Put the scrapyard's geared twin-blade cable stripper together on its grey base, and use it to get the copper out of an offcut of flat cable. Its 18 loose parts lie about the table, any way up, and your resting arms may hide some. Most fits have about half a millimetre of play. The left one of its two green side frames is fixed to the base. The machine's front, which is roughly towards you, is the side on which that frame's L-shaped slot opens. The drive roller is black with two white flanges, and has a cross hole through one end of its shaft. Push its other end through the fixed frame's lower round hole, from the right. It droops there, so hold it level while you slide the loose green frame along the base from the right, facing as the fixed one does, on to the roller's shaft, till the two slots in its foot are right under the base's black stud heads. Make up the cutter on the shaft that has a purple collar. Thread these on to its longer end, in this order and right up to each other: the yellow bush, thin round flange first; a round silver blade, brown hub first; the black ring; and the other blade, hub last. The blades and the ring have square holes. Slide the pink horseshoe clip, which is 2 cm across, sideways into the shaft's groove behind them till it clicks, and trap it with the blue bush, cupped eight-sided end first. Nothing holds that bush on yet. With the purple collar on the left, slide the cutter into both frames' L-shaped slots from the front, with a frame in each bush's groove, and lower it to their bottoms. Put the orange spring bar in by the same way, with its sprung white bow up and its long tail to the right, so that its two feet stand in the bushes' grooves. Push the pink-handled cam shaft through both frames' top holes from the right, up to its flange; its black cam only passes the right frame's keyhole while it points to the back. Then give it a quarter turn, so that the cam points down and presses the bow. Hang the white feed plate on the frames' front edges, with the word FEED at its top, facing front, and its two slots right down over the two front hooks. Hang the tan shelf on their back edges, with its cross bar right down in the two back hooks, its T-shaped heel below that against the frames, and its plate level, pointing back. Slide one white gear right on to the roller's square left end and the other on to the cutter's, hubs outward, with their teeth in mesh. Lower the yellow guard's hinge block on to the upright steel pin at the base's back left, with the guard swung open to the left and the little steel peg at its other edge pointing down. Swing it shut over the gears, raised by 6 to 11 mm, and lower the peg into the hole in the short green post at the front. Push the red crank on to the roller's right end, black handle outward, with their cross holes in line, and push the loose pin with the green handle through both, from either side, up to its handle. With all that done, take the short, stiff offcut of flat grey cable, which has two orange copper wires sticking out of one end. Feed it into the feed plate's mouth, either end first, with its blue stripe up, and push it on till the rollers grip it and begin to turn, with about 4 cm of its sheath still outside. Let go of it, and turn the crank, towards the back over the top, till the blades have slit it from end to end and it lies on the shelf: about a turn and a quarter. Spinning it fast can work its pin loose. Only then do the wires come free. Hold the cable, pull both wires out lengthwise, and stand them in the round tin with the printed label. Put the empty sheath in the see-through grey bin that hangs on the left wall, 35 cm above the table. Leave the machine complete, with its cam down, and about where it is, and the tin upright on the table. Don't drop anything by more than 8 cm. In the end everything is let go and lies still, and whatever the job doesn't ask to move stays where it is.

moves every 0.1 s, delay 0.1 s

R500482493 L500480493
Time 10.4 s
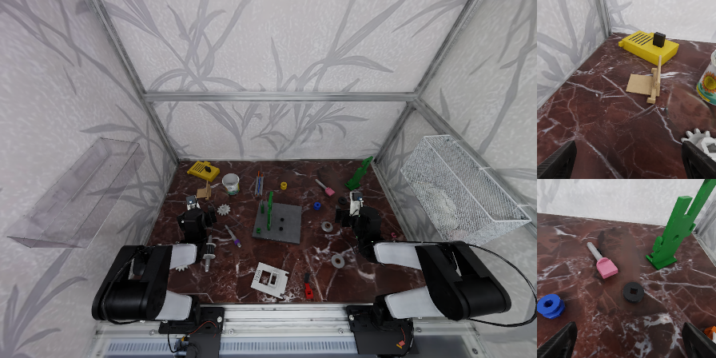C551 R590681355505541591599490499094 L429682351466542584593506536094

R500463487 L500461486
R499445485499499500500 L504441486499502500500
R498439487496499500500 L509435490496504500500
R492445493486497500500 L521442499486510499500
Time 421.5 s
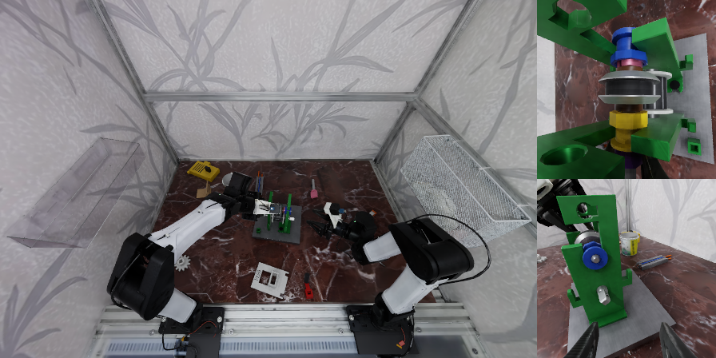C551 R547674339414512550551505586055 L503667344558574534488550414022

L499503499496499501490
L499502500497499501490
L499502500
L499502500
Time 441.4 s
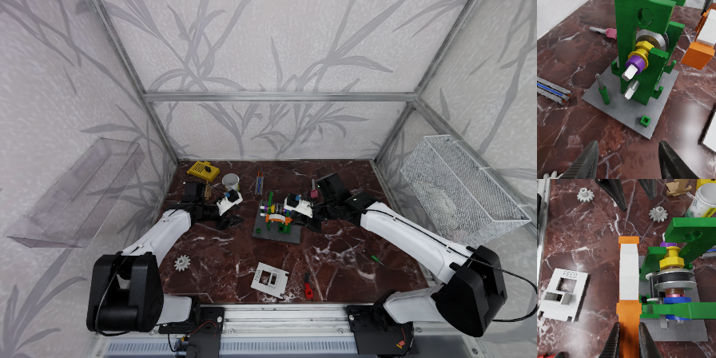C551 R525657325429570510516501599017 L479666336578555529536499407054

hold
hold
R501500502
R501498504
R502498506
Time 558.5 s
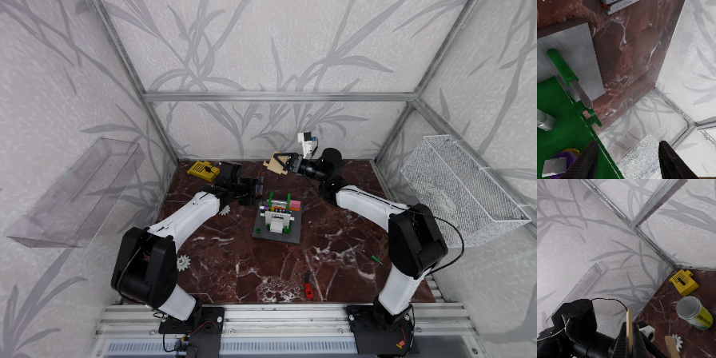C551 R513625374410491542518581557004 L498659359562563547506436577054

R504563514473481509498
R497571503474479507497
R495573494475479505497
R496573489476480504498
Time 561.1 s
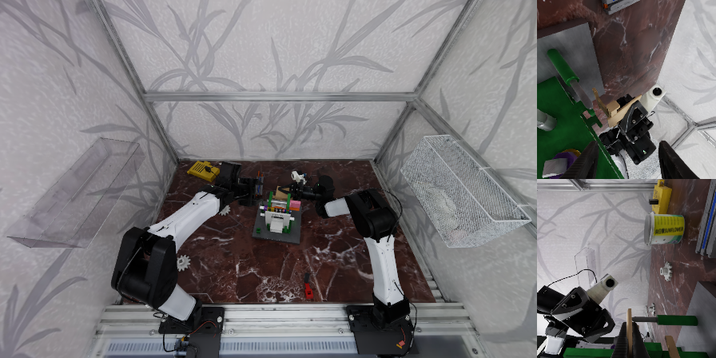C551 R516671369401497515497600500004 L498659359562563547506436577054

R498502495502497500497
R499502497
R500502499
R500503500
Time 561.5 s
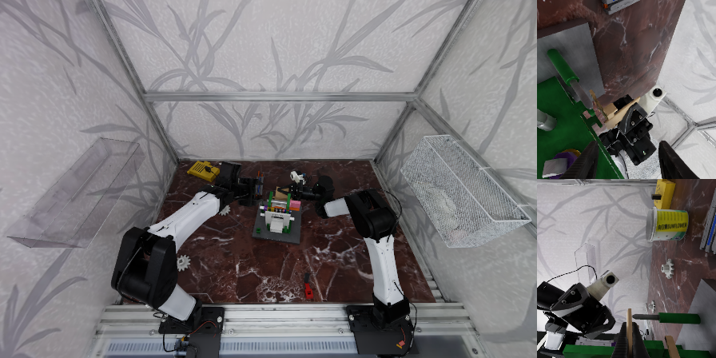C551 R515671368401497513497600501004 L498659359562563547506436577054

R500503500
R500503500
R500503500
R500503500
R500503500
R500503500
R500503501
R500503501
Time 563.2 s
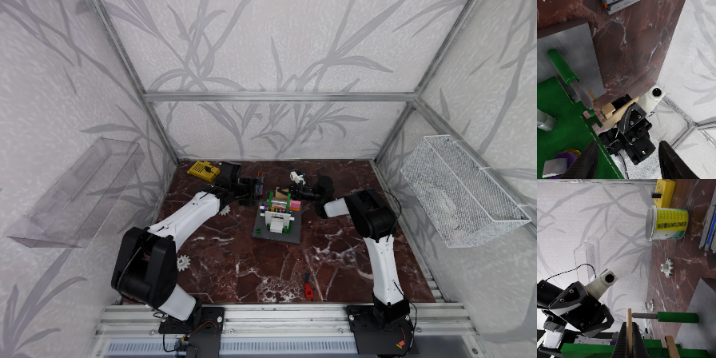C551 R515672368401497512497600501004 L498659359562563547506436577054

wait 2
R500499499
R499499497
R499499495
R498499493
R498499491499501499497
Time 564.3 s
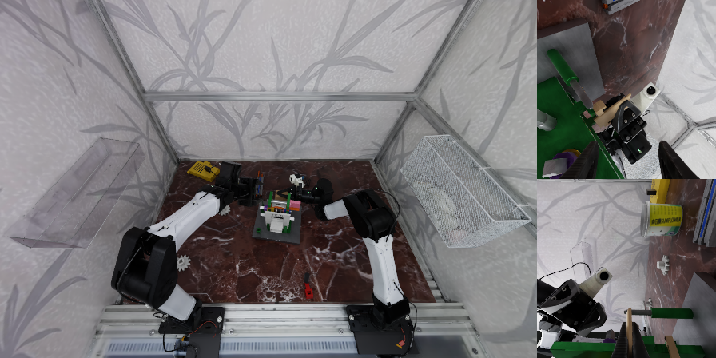C551 R515675366401499513499600499004 L498659359562563547506436577054

R498487493
R498486493
R498486493
R498486494
R498486493
R498486493
R498486493
R498486493
R498486493
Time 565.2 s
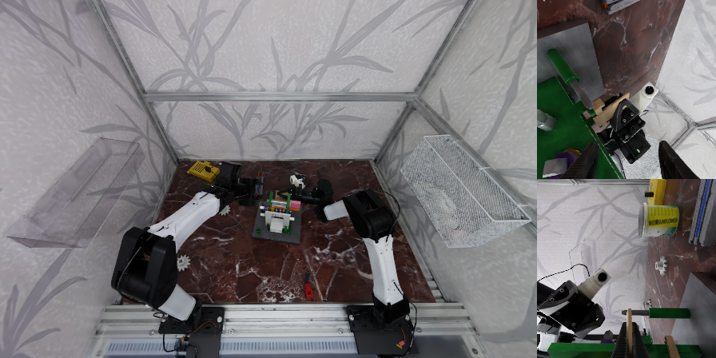C551 R515675366401499515499600499004 L498659359562563547506436577054

R497487494
R497490493501497500497
R497496495
R501502499
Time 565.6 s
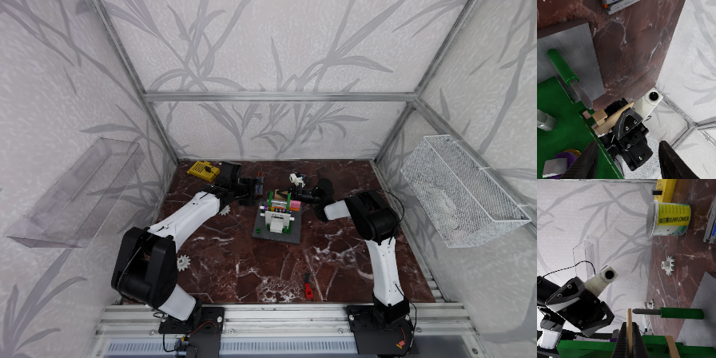C551 R513671364401498512498600502004 L498659359562563547506436577054

R503503502
R503503504
R503502504
R504502504
R504502504
R503502504
R503502504
R504502504
R504502504
R504502503
R504502502499502501497
R504502501
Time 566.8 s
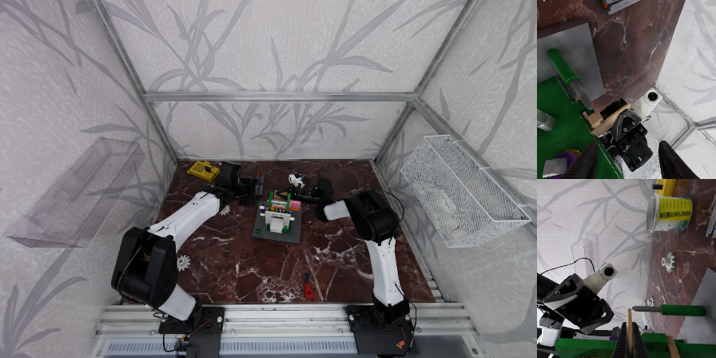C551 R514671363401498511498600502004 L498659359562563547506436577054

R504501501
R504501502
R503501503
R503500504
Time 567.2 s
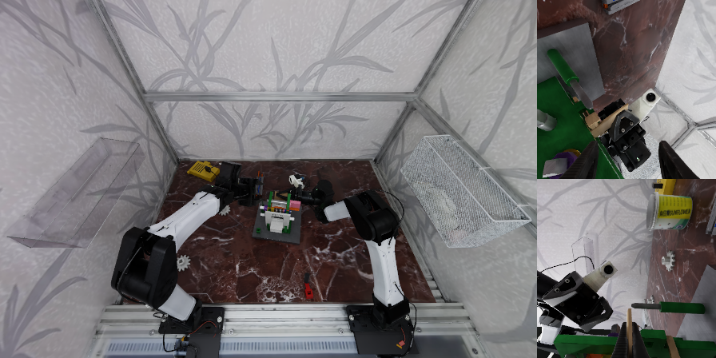C551 R514671362401497511498600502004 L498659359562563547506436577054

R503500504
R503501504
R503501504
R503501504
R503501504
R503501504
R503501503
R502501503
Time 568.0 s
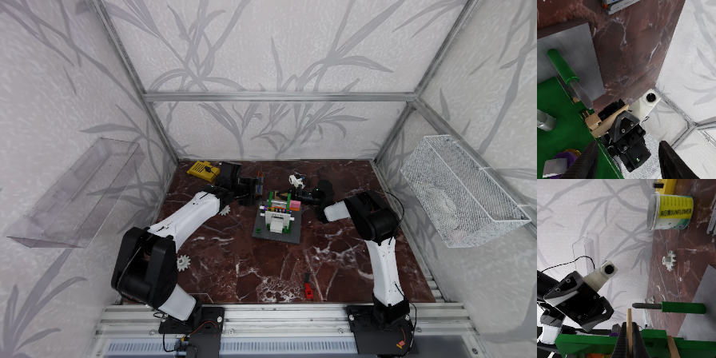C551 R514671362401497511497600502004 L498659359562563547506436577054

R502501503
R502501503
R502501503
R502501503
R502501503
R502501503
R502501502
R501501500
R500501499
R499500498
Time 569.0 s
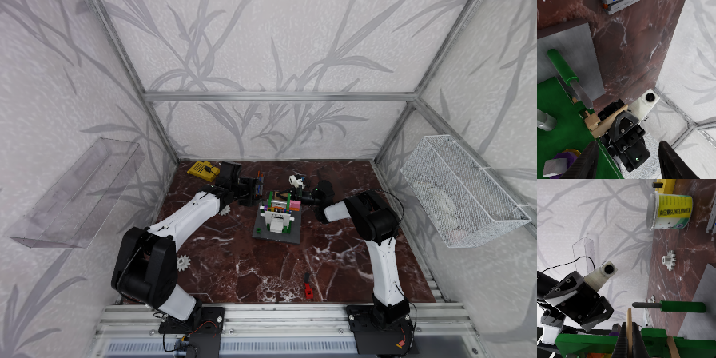C551 R514672362401497511497600501004 L498659359562563547506436577054

hold
R499498498
R499497498
R498497498
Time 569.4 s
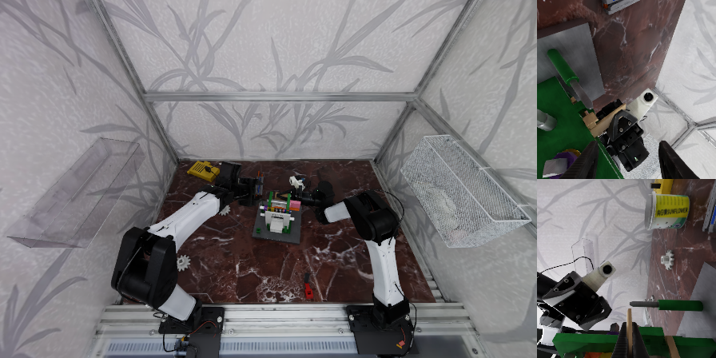C551 R514672362401498512498600500004 L498659359562563547506436577054

R498496499
R498496499
R498496499
R498496499
R498496499
R498496499
R499497499
R499498499
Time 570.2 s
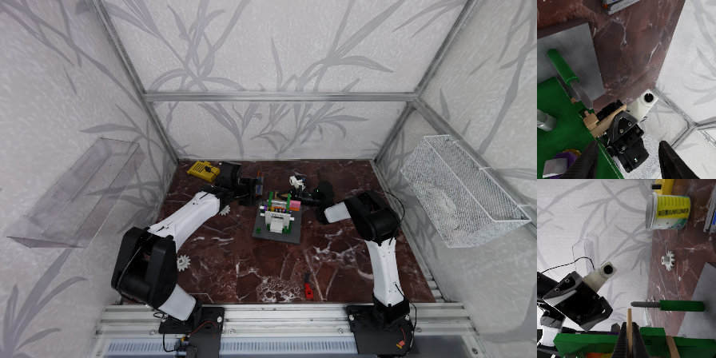C551 R514671362401497513497600501004 L498659359562563547506436577054

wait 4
R500503499
R499504499
R499505500
R499507500
R499508500500499499497
R499510500
R500510500
R499510500
R499510500
R499510500
R500510501
R499510500
R500509501
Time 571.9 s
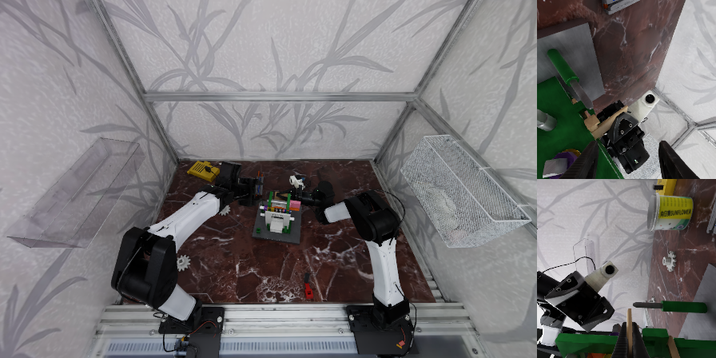C551 R514671362401497513497600502004 L498659359562563547506436577054

R500509501
R500510501
R500509501
R500509501
R500509501
R500510501
R499511501
R500511501
R500512501
R500513501
R500514501
R499514500
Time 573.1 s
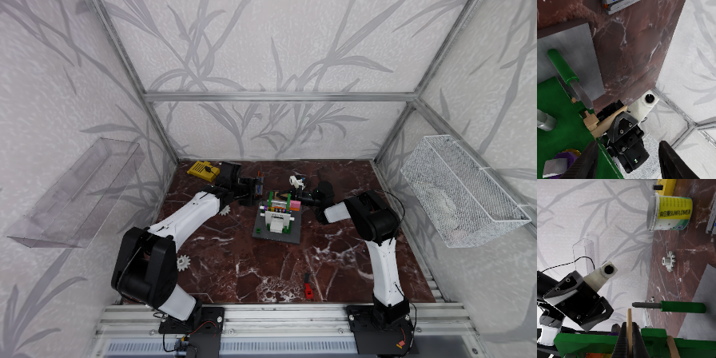C551 R514672362401497513497600502004 L498659359562563547506436577054

R500512500
R500510501
R500510500
R500510500
R500510500
R500510501
R500510500
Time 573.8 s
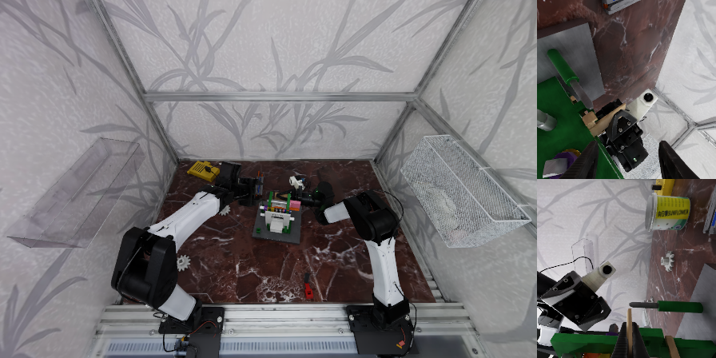C551 R514673362401497513497600502004 L498659359562563547506436577054

R500509500
R500506500
R499505500
R499505500
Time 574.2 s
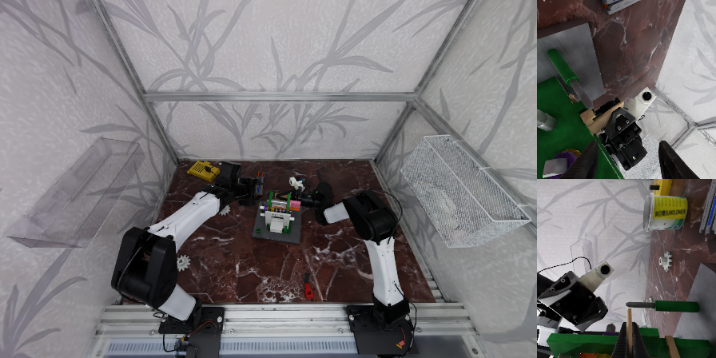C551 R514673362401497513498600502004 L498659359562563547506436577054

R500505500
R499505500
R500505500
R500505500
R499504500
R499504500
R500504501
R500504500
R499504500
R499506500
R500507500
R500508500499500499497
R500509500
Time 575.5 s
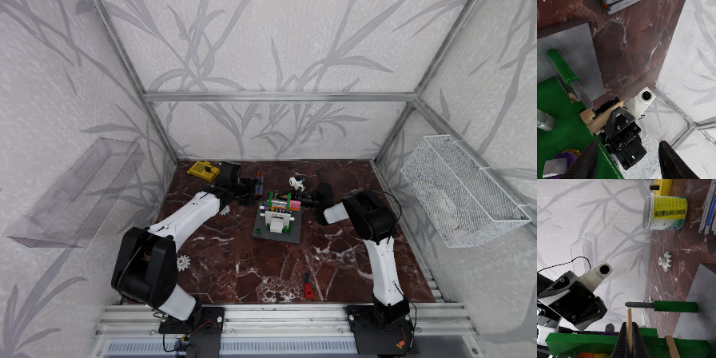C551 R514674362401497513498600502004 L498659359562563547506436577054

R500508500
R500508500
R500508500
R500507500
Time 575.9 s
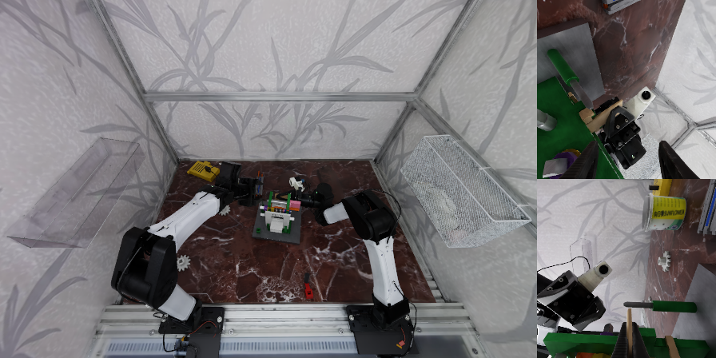C551 R514674362401497513498600502004 L498659359562563547506436577054

R500506500
R500506500
R500506500
R500506500
R500505500
R500504500
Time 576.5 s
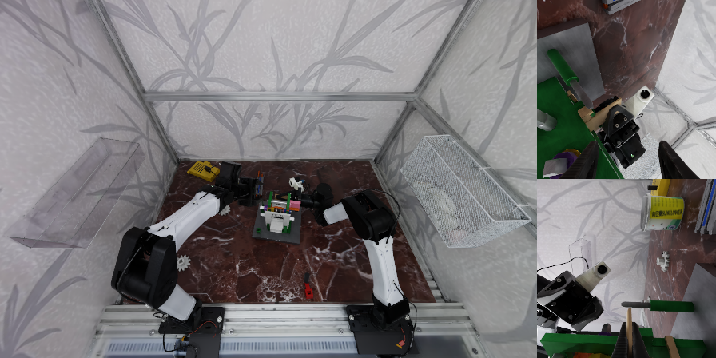C551 R514675362401498513498600502004 L498659359562563547506436577054

R500502500
R500502500
R500502500
hold
R500502500
hold
R500502500
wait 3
R500500500500501500540
R499498499501501500540
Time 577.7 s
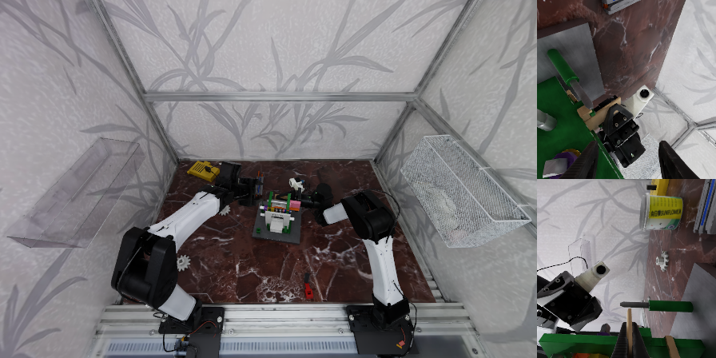C551 R514676362401498513498600502016 L498659359562563547506436577054

R499497499501501500527
R500496499
R501496500
R501495500
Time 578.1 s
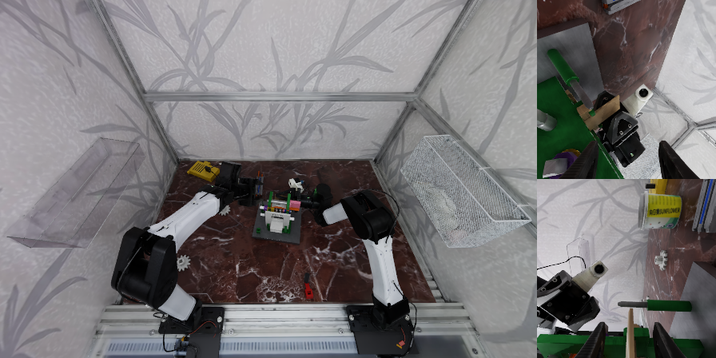C551 R513676361401498513499600502043 L498659359562563547506436577054

R501495500
R501495500
R501495500
R501495500
R501495500
R501495500
R500494500
R500493501
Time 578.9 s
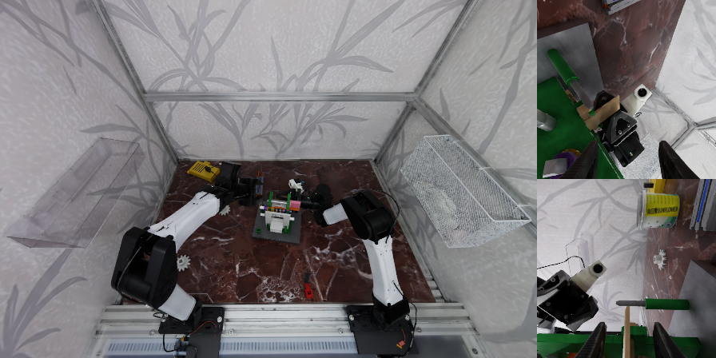C551 R514677361401499513499600501043 L498659359562563547506436577054

R500493501
R503493502
R505492504
R508492505
R510491506
R514491505
R519491505
R522491503
R523490501
R522487500503499501500
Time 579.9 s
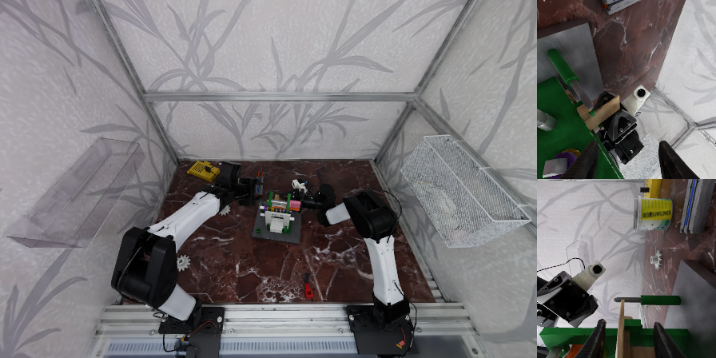C551 R519679362401500514500600499043 L498659359562563547506436577054

R521484500504499502500
R520483500504499502500
R518484499504499502500
R516485499503499501500
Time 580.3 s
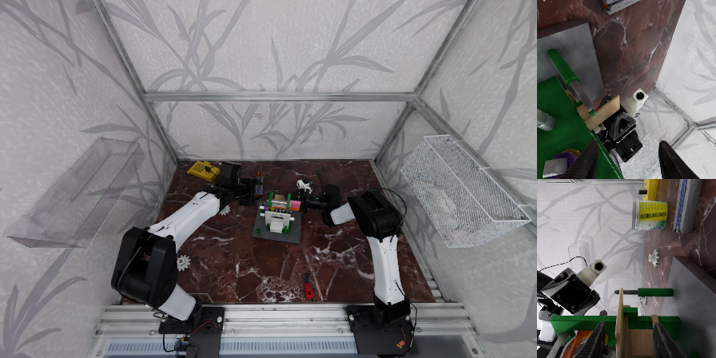C551 R524678362401500513500600499043 L498659359562563547506436577054

R512485500503499501500
R511485500504500501500
R512486500503500501500
R513487500503500501500
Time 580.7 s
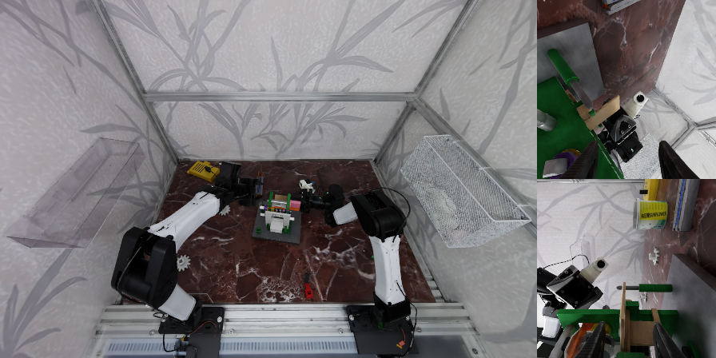C551 R526678361401500513500600499043 L498659359562563547506436577054

R514487501504500501500
R511486502504500502500
R508486501504500502500
R506486501504500501500
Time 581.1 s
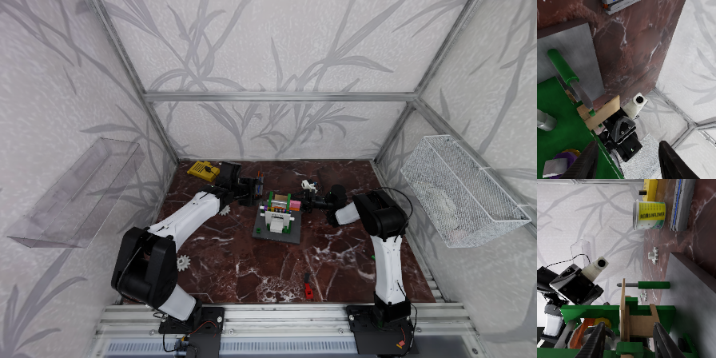C551 R529677361401499513499600500043 L498659359562563547506436577054

R505488501
R505489501
R505489502
R505489502
R505489502
R505489502
R505489502
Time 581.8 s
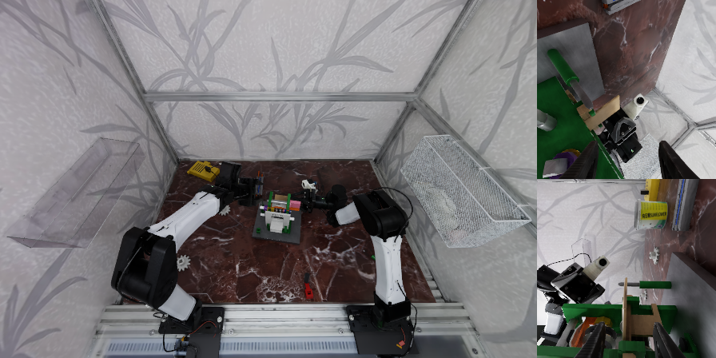C551 R529677361401499513499600500043 L498659359562563547506436577054

R505490502
R503494501
R501498500
hold
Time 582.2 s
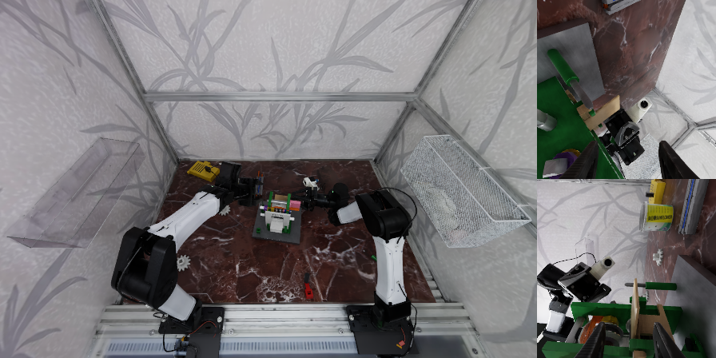C551 R530674362401498513498600503043 L498659359562563547506436577054

hold
L491509503504501508492
L483519506507502516492
L471531509510504526495
L462541509511505533500
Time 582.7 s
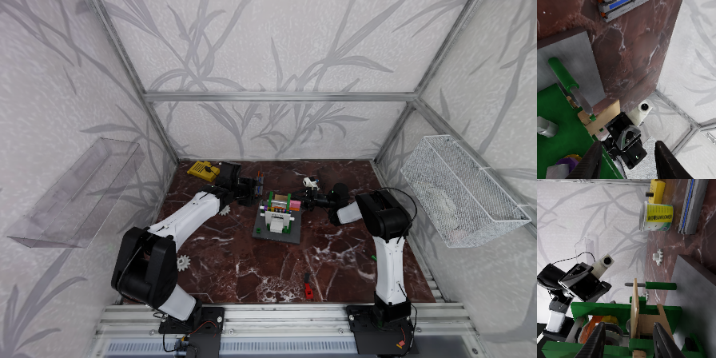C551 R530674362401498513498600503043 L496661360558565550513433573047

L456545507510507538500
L454544505510509540500
L454540503508511541500
L452538501507512542500
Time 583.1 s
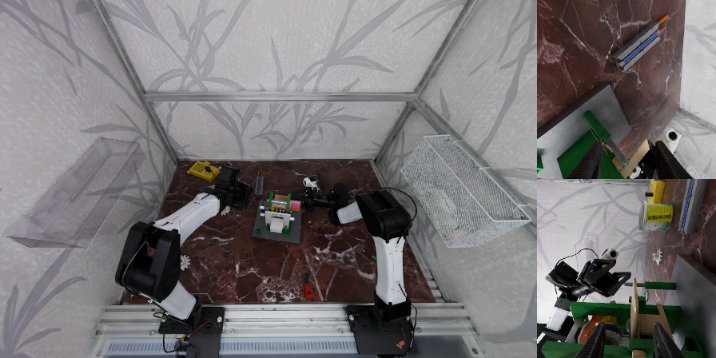C551 R530674362401498513499600503043 L484673362537576553541435565047

L452536498504514543500
L451535495502515543500
L450532493500516543500
L449530491498516542500
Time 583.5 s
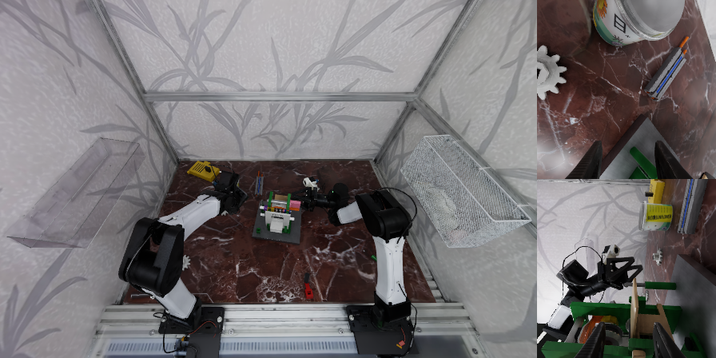C551 R530674362401498513499600503043 L471683362512584553573456553047

L450527490496516541500
L452524489494517540500
L458520489493515536500
L463516489492514532500
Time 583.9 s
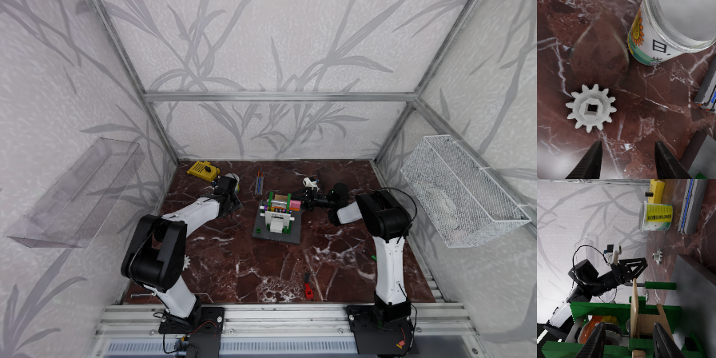C551 R530674362401498513499600503043 L461689360493586551588482543047

L474511491494509523500
L482507493495506515500
L488505494496503510500
L490505495497502507500
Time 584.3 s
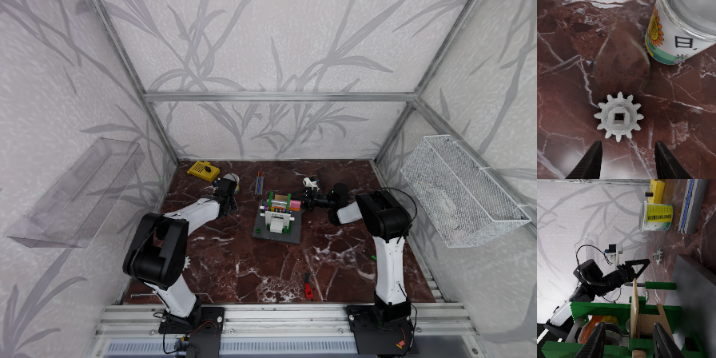C551 R530674362401498513499600503043 L456690359484586549593496537047

L491505495497501506500
L492505495498500505500
L492505495498500505500
L492505495498500505500
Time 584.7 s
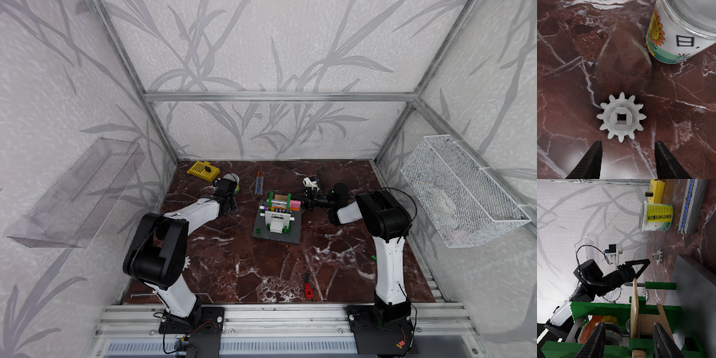C551 R530674362401498513499600503043 L456691358484586549593498536047

L493503496498500504500
L493503497498500504500
L493503497498500504500
L493503497498500504500
L493503497498500504500
L494503497498500504500
L494503497498500504500
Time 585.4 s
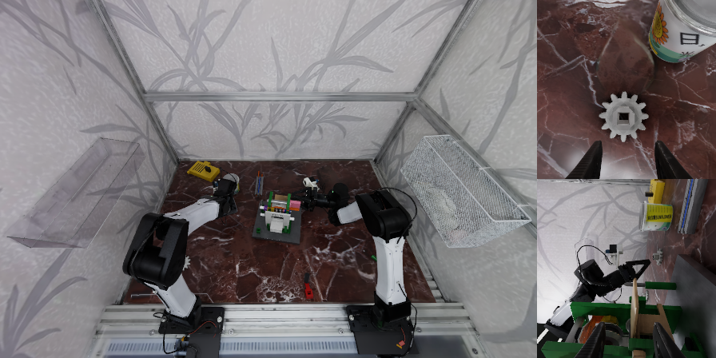C551 R530674362401498513499600503043 L455691358482586548593499536047

L496503497499500503500
L497502498
L497502498
L498502498
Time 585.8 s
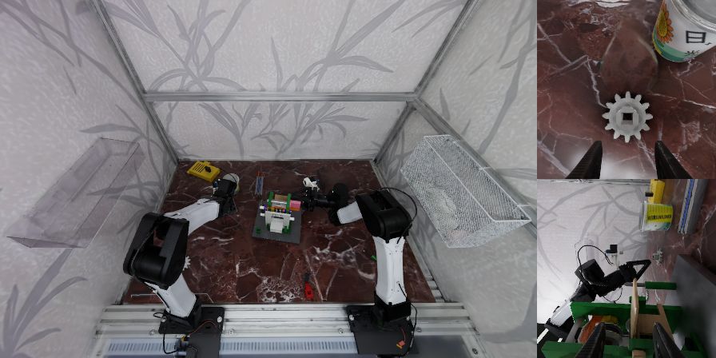C551 R530674362401498513499600503043 L454692358481586548593501536045

L498502498
L498501499
L498501498
L498501498
L498502498
L498501499
L498502498
L498501499
L497508504499500501490
L496513508499499501490
L495516511500499501494
L497507511
L499501514504500500500
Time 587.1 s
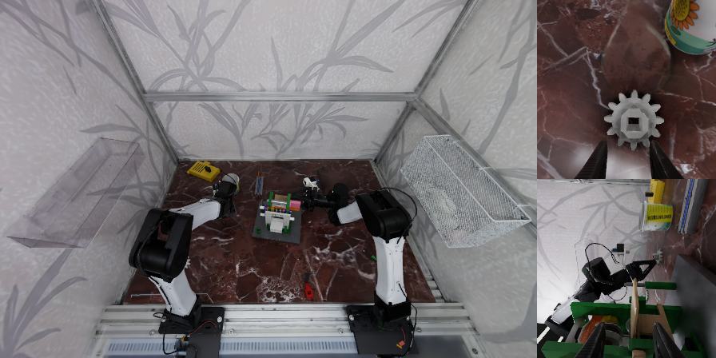C551 R530674362401498513499600503043 L453698358480588544593503537038

L500499515504500500500
L499502515503500500500
L499502514
L499500514504500500500
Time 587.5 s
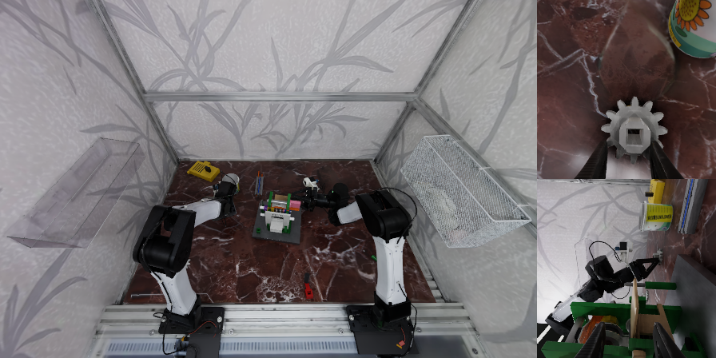C551 R530674362401498513499600503043 L452699360480587545593503537038

L499502512
L499505511
L499505508
L499504505
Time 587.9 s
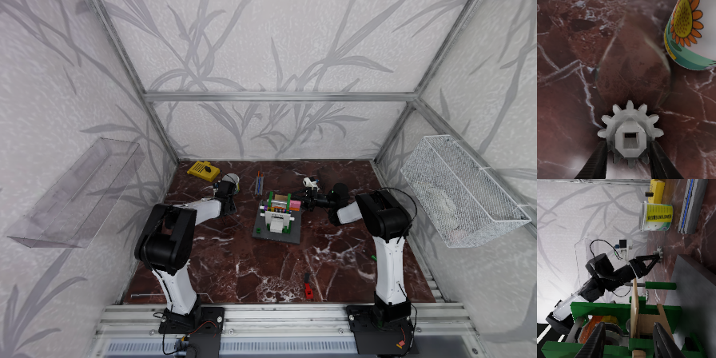C551 R530674362401498513499600503043 L452699363480586548593501538037

L499504502
L499504501
L499504501
L499504501
L499504501
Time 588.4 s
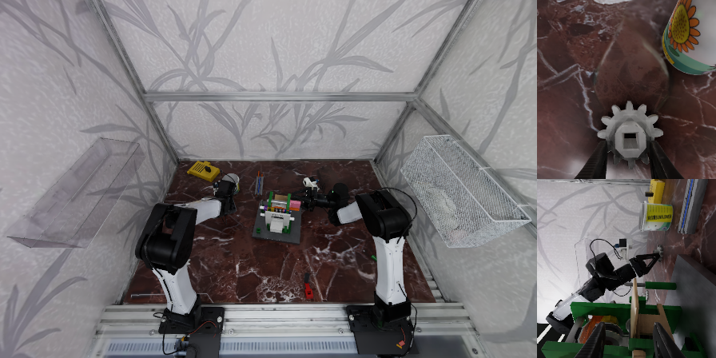C551 R530674362401498513499600503043 L452699364480585548593501537037

L500504500
L500504498
L500504497
L500504497
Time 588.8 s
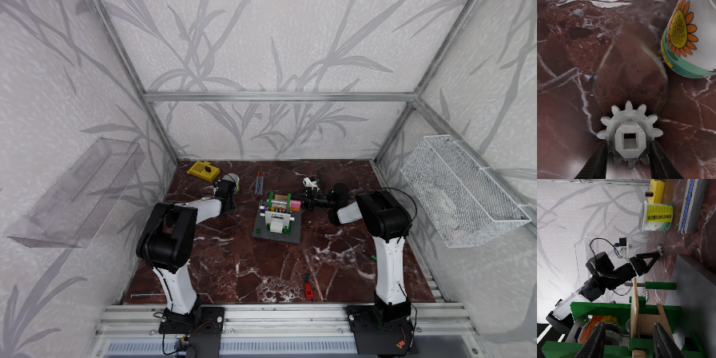C551 R530674362401498513499600503043 L452699364480585549593501537037

L500504497
L500504497
L500504497
L500504497
L500504497
L500504497
L500504497
L500504497
L500504497
L500504497
L500504497
L500504497
L500503496
L500501495
L500502496
L500503496
L500504497
L500504497
L500504497
L500504497
L500504497
L500504497
L500504497
L500504497
L500504497
L500504497
L500504497
L500504497
L500504497
L500504497
L500504497
L500504497498501501475
L500504497498501500475
L500504495497500500487
L500504494497500500491
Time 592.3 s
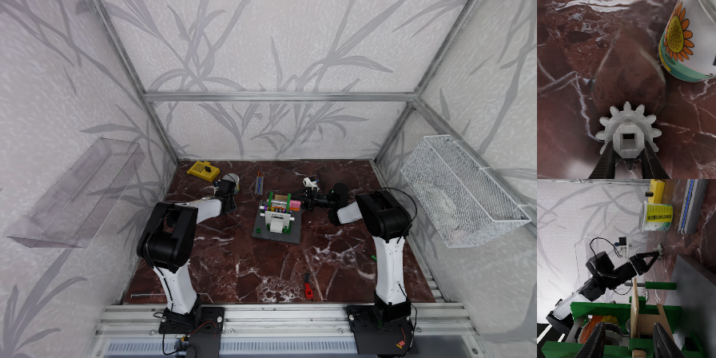C551 R530674362401498513499600503043 L452699365480584550593500537023

L500504494497500500491
L500504494497500500491
L500504494497500500490
L500504494497500500490
L500504494497500500490
L500504495
L500504495
L500504495
L500504495
L500504495
L500504495
L500504495
L500504495
L500504495
L500503495
L500494495
L500484495
L500477495
L500470497
